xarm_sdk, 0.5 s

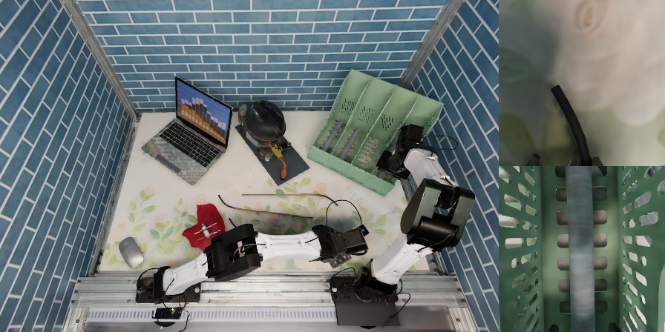R 392 -459 89, 30 -20 -93, -55 -83 0, 30. L 125 -239 30, 21 -39 -89, -90 -44 -2, 5. Camera -90 36 935, 51 1 -86, 0 -100 -2
right.set_servo_cartesian([391.5, -458.6, 88.5, -179.8, -21.1, -33.7])
right.set_gripper_position(272)
left.set_servo_cartesian([125.2, -239.4, 30.4, -178.6, -26.5, -64.4])
left.set_gripper_position(47)

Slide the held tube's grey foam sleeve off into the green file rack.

right.set_servo_cartesian([374.9, -409.3, 160.9, -181.3, -34.3, -21.1])
right.set_gripper_position(390)
left.set_servo_cartesian([193.1, -129.5, 107.4, -179.8, -30.9, -32.6])
left.set_gripper_position(0)
